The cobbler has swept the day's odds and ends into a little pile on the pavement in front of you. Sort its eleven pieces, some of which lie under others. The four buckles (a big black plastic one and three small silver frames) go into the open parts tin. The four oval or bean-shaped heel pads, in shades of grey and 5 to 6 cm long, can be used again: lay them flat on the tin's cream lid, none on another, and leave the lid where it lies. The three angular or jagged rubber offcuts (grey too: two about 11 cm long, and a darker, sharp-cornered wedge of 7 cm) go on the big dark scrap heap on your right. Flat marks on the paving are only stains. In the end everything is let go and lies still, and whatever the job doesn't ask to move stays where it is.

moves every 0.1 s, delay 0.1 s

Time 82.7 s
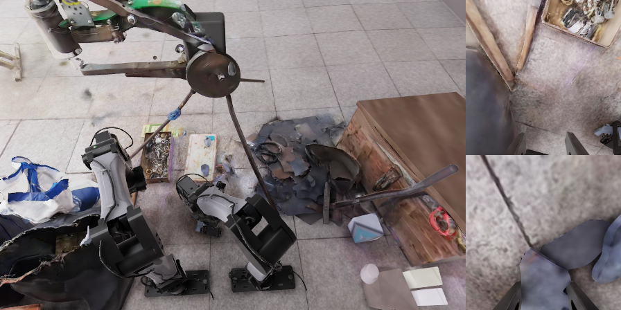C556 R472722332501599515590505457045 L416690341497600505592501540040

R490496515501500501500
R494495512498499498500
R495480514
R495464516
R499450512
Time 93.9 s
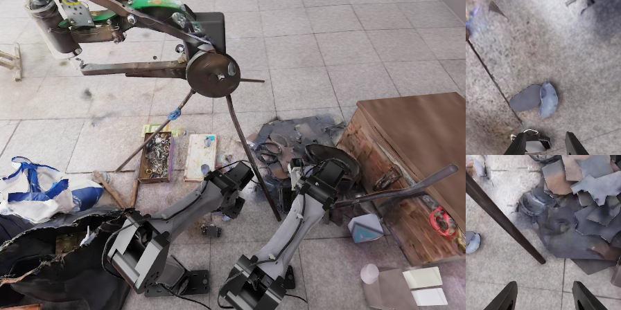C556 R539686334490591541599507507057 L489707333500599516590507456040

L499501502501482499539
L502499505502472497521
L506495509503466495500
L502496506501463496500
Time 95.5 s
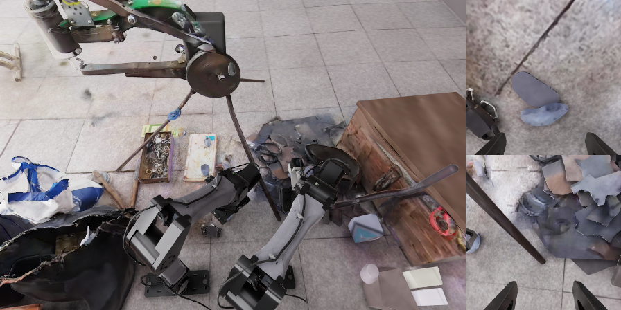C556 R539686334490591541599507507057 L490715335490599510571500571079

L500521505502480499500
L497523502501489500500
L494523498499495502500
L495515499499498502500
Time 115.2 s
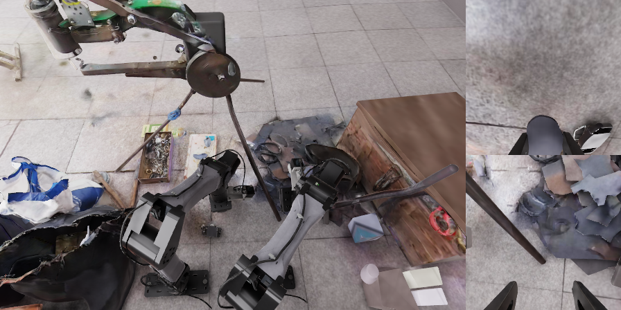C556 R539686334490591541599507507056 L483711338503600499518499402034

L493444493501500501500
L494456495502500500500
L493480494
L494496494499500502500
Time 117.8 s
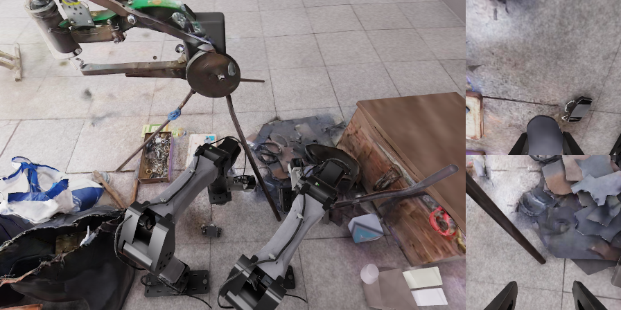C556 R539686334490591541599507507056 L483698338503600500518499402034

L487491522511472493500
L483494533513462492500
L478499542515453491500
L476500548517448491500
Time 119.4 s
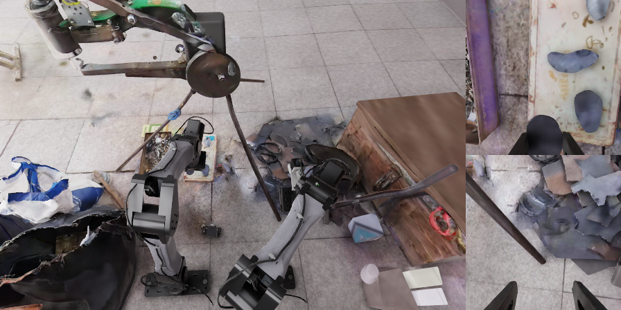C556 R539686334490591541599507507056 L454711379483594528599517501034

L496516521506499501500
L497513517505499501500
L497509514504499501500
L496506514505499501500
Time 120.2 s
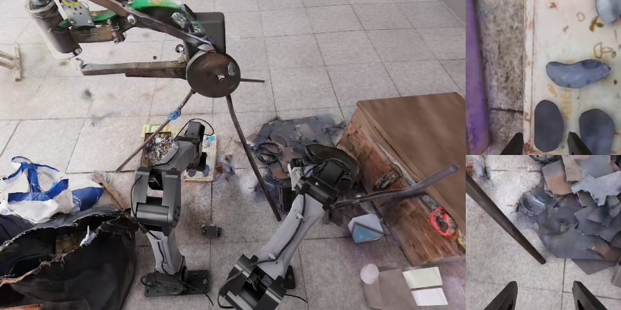C556 R539686334490591541599507507056 L454716381483594528598517501045

L497503514505499501500
L497503513505499501500
L496490510504499501500
L496477504503499501500
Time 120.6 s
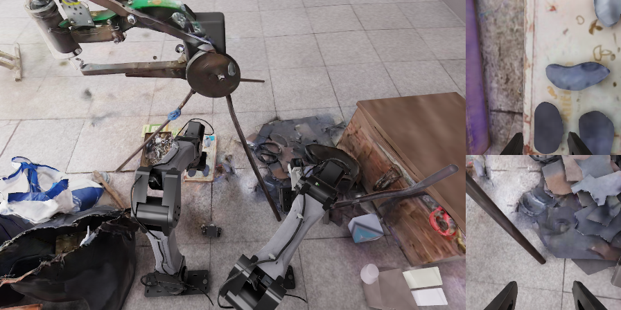C556 R539686334490591541599507507056 L454716382483594529598517501045

L498470486500498501500
L500463470499498501500
L510457449499508499500
L517459431498517497500
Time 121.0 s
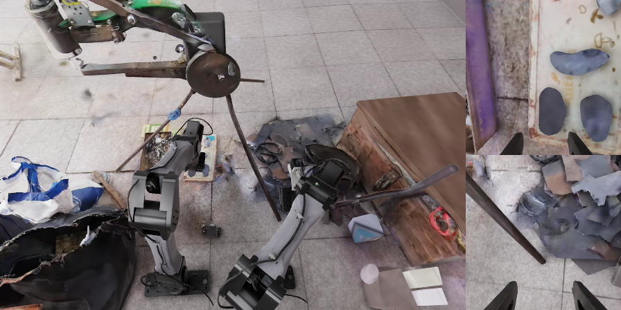C556 R539686334490591541599507507056 L453711377483595527598518501045

L524471425493534497500
L527480430490547496500
L523489441488553498500
L521495445488555500500
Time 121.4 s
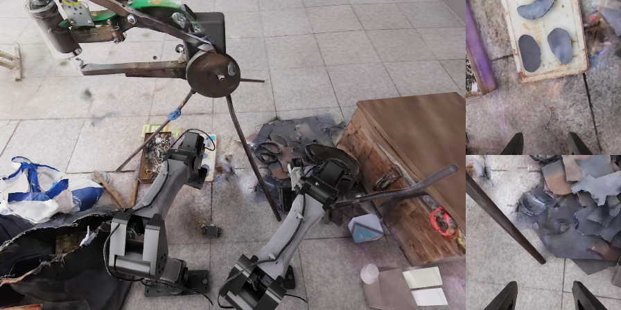C556 R539686334490591541599507507056 L458700355492596527594516471045

L519495448488555502500
L517494448488554503500
L515492449489554504500
L514492449489553506500
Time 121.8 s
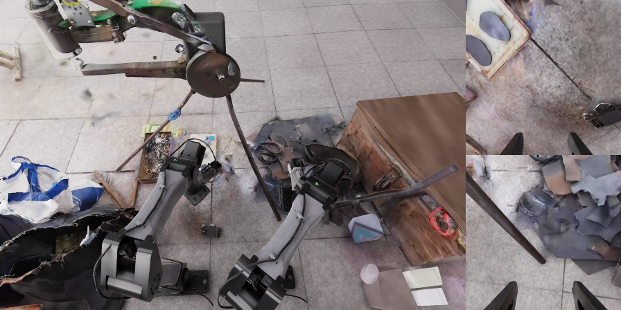C556 R539686334490591541599507507056 L463698341500599517567513427045

L514492450491552506500
L514493452492551506500
L515500455495547506500
L517507457497543506500
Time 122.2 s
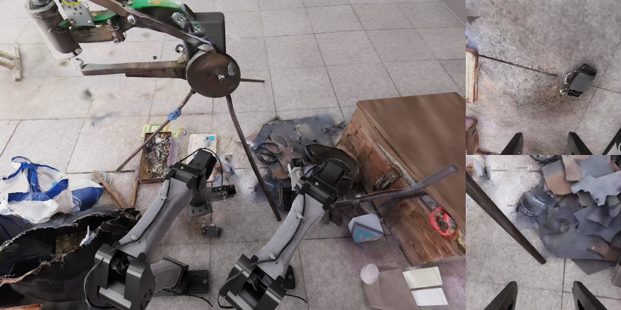C556 R539686334490591541599507507056 L468696329500599510520510403045

L516518471500528503500
L514524487503514499500
L508521496503504498500
L507514500504502497500
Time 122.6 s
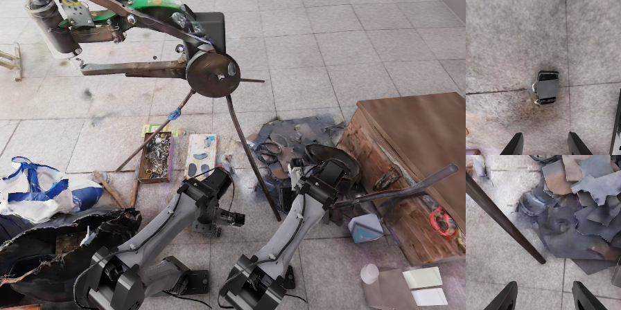C556 R539686334490591541599507507056 L472703318498600506490505401045

L507507503503501498500
L506505503502500499500
L505502504
L504502503
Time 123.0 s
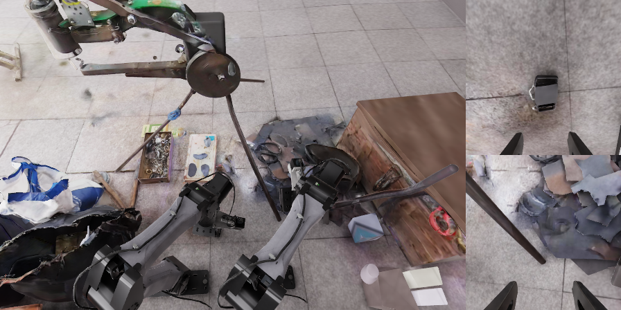C556 R539686334490591541599507507056 L473706318498600507489506401045

L504502502
L504501502
L504501502
L504501502
L504501502
L504501502
L503501502
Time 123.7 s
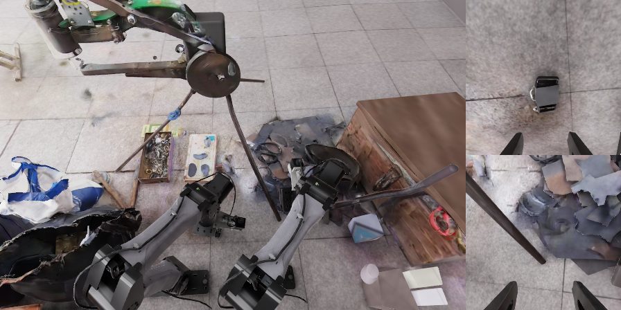C556 R539686334490591541599507507056 L473706318498600507489507401045

L502501502
hold
hold
hold
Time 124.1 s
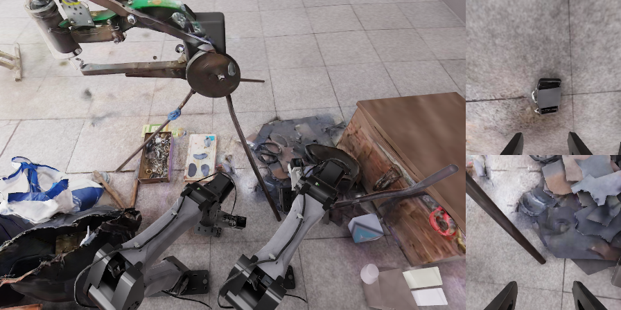C556 R539686334490591541599507507056 L474706319499600508489507401045

hold
L503506503501500498506
L506513507503500497506
L507523507503500497500
L508529507503500497500
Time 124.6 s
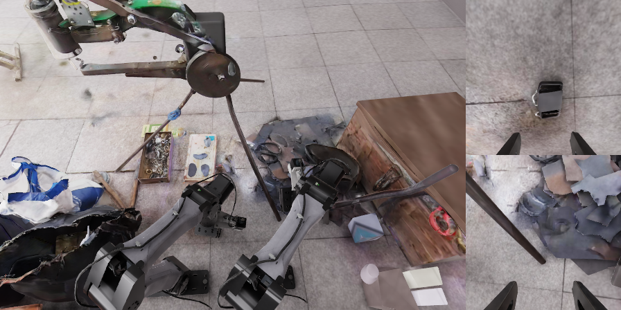C556 R539686334490591541599507507056 L474709319499600508489508401050

L507529505502500497500
L506527505502500497500
L505522504502500497500
L504519503
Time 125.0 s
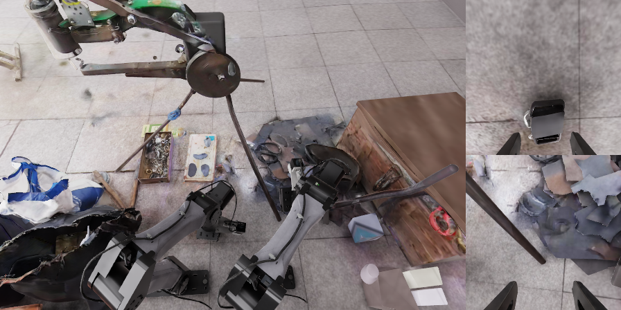C556 R539686334490591541599507507056 L474719319499600507489507401050

L503513501501500498500
L502509500500500499500
L502504500
L502502500
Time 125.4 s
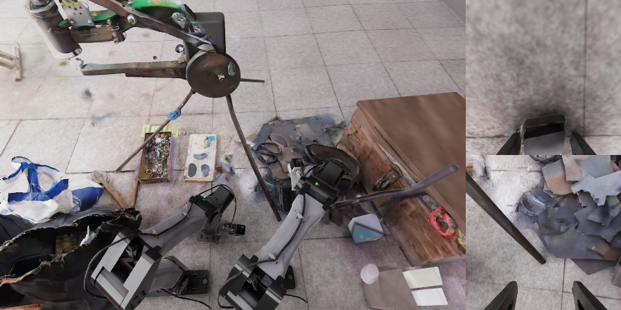C556 R539686334490591541599507507056 L474724318499600508490507401050

L502502499
L501502499
L501502499
L501502499
L501502498
L501502498
L501502498
L501502498
L501502498
L501502498
L501502498
L501502498
L501502498
L501502499499500500495
L501502499499500500495
L501502499499500500494
L501501500499500500494
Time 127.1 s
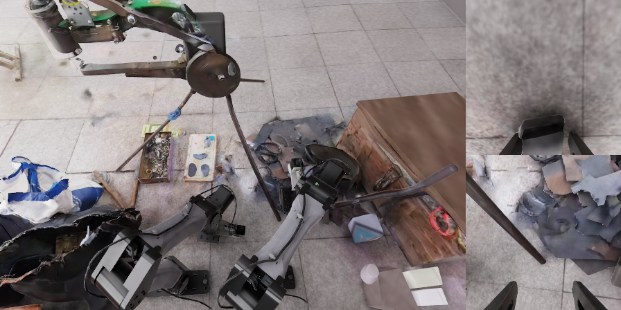C556 R539686334490591541599507507056 L474724318498600507489507401045

L501501500499500499494
L501501501500500499494
L501501501500500499494
L501501501500500500494
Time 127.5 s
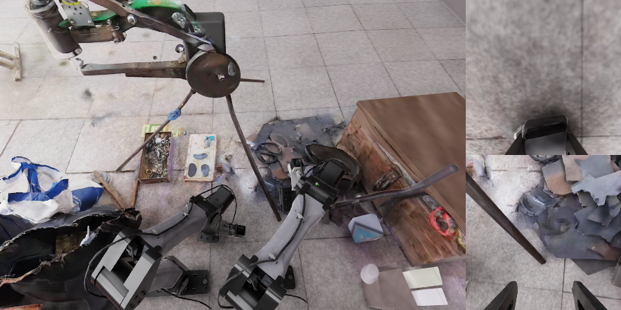C556 R539686334490591541599507507056 L474724318499600507489507401038

L501501500500500500494
L501501500500500500495
L501501500500500500495
L500501500499500500507
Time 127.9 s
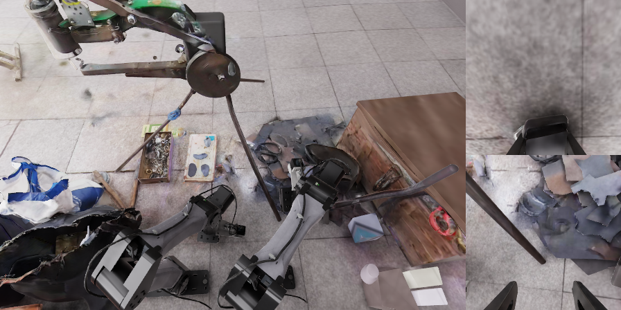C556 R539686334490591541599507507056 L474724318498600507489507401036

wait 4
L501501501
L501501501
L501501501
L501501501
L501501501
hold
hold
hold
L502494502500500499500
L502486502
L503484503501500498500
L504483504
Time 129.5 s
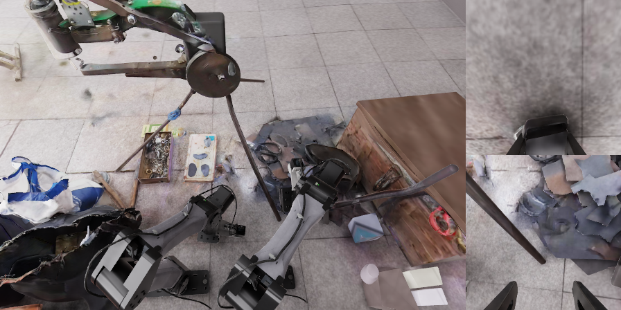C556 R539686334490591541599507507056 L474724318498600507489507401036

L502490502
L500498500499500500500
hold
hold
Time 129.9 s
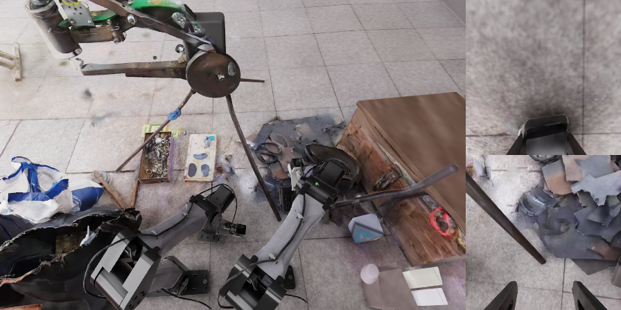C556 R539686334490591541599507507056 L474723318499600508489507401036

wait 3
L501498499
L501498499
L500498499
L500498500
L500498500
L501498499
L501498499
L501498499
L499489498
L498480497
L496471494498500501500
L496465493498501501500
L494458491497501501500
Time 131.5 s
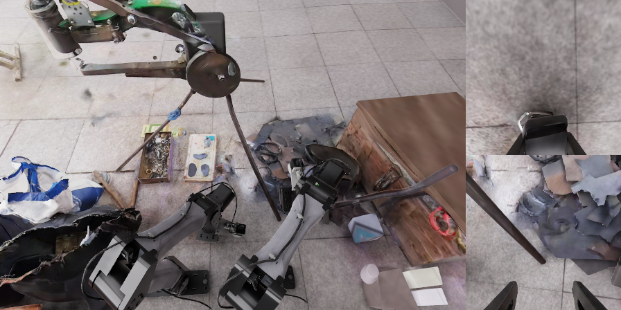C556 R539686334490591541599507507056 L474719318498600507489506401036

L492453489496501502500
L493446490497501501500
L495443492499501500500
L497454495500501499500
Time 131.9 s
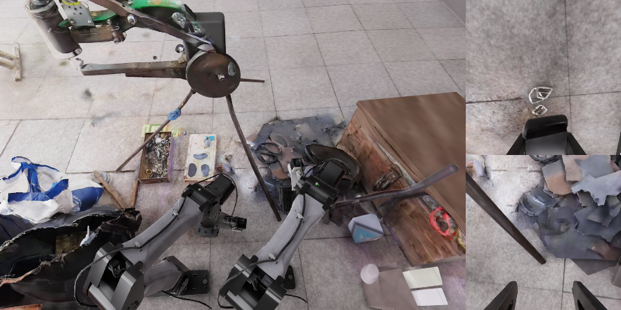C556 R539686334490591541599507507056 L474705318498600507489507401036

L499465498501501498500
L499487498499501500500
L499501499
L499504499
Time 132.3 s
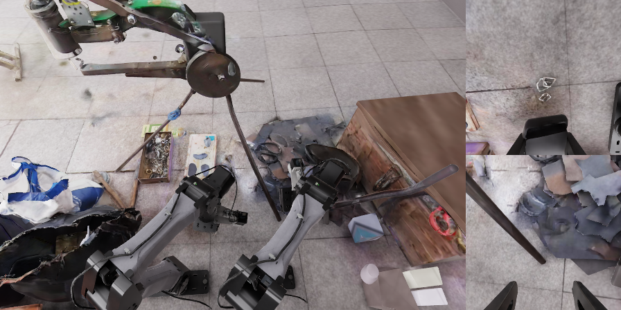C556 R539686334490591541599507507056 L475696319500600509489509401036

L499503499
L499502499
L499502499
L499502499
L499502499
L499502498
L499502498
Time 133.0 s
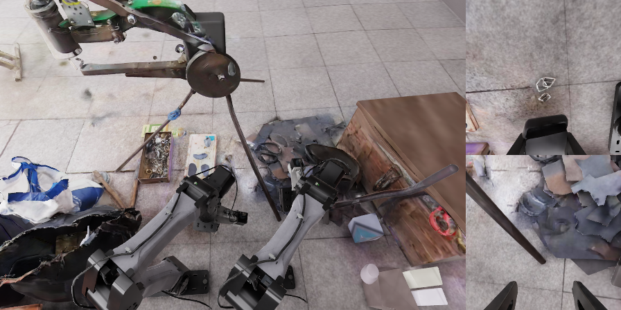C556 R539686334490591541599507507056 L475696319499600508489508401036

L500502499
hold
hold
L498494511505500498500
L495488523510500497500
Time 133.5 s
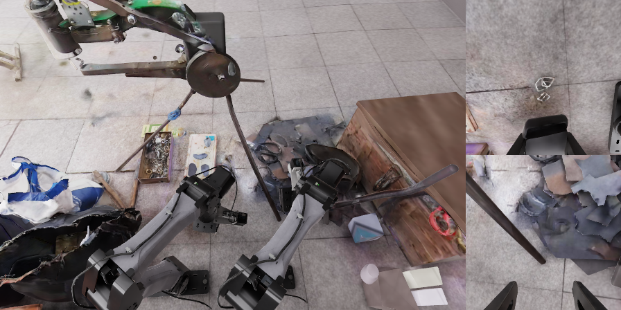C556 R539686334490591541599507507056 L474697319499600508489508401036

L482495538512496499500
L471502549514493501500
L459496567519488501500
L454491579523486502500
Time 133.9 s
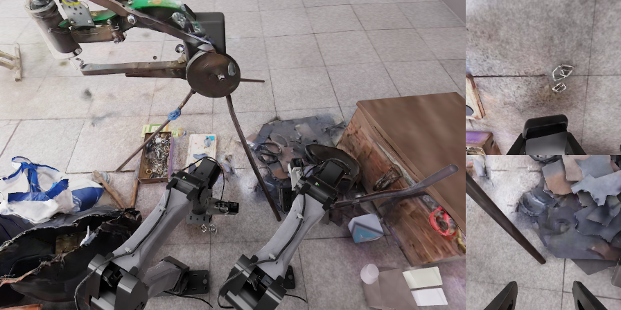C556 R539686334490591541599507507056 L467697327499599514498514401036

L449488584525484504500
L448485586527484505500
L447482587527483506500
L445480587527483507500
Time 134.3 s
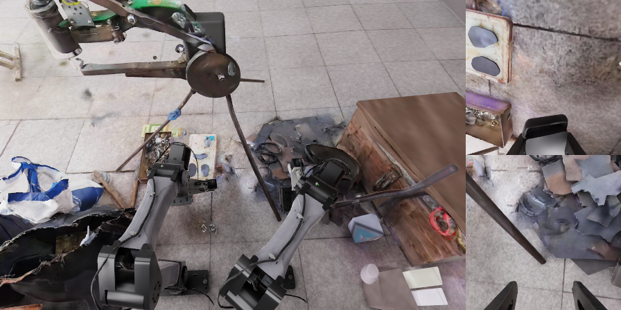C556 R539686334490591541599507507056 L449699346491596527519528406036

L447482583524485507500
L448483578522487508500
L456488572519492505500
L462491568517496503500
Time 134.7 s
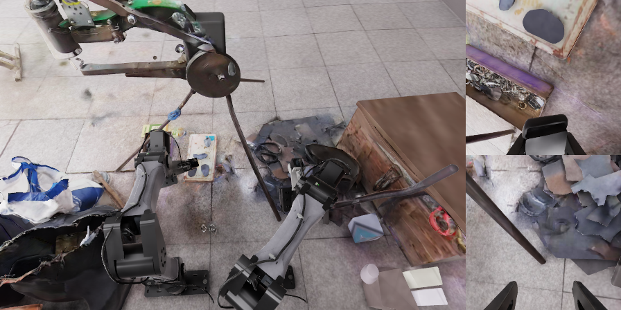C556 R539686334490591541599507507056 L432701365481591537532541415036

L466497561514498502500
L469500556513499502500
L478511541510501501500
L484521528507501501500
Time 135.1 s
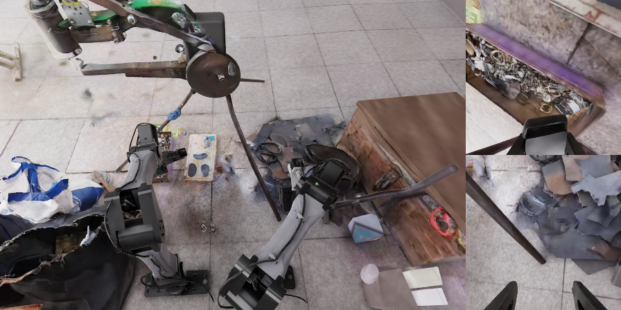C556 R539686334490591541599507507056 L420706377477589540536546418036

L490519522506501501500
L492518517505501500500
L495512514504501500500
L495507512505500500500
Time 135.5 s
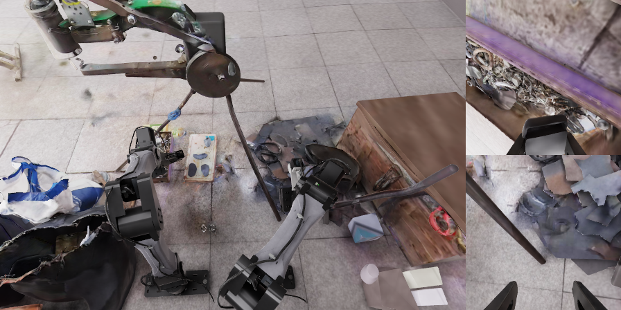C556 R539686334490591541599507507056 L417714380477589540536545418036

L497502511505500500500
L498500509504500500500
L499499509504500500514
L499499509504500500511
